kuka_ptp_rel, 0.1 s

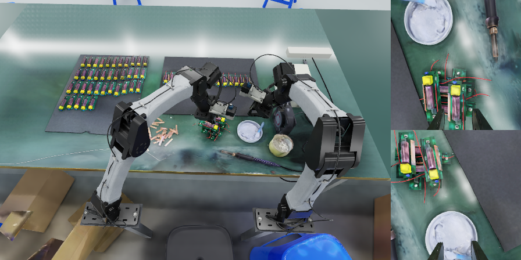R joints 4 104 84 -54 -26 -58, 390 -208 135, 21 46 -87, 91 -41 1, 29. L joints -40 130 124 -69 20 70, 344 -56 135, -4 -42 -91, -93 36 -13, 29. Camera -131 3 836, 52 2 -86, 3 -100 0

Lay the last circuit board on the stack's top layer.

R: GRIP(29.7)
L: PTP_REL {A1 -0.01, A2 -1.34, A3 -1.08, A4 -0.10, A5 -0.02, A6 0.06}
L: GRIP(29.5)
